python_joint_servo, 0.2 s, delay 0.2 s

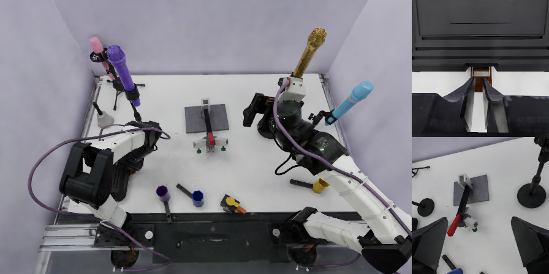R joints 37 61 69 -34 25 31, 289 -149 335, 91 16 -37, 4 -95 -31, 92. L joints -19 95 56 -66 -39 -113, 242 312 65, 0 66 -75, 100 -1 0, 14. Camera -157 12 948, 51 1 -86, -1 -100 -1
right.servo_j([0.652, 1.062, 1.210, -0.591, 0.442, 0.546])
right.gripper.move(0.092)
left.servo_j([-0.323, 1.667, 0.977, -1.145, -0.674, -1.977])
left.gripper.move(0.014)

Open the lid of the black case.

left.servo_j([-0.307, 1.690, 0.940, -1.071, -0.671, -1.956])
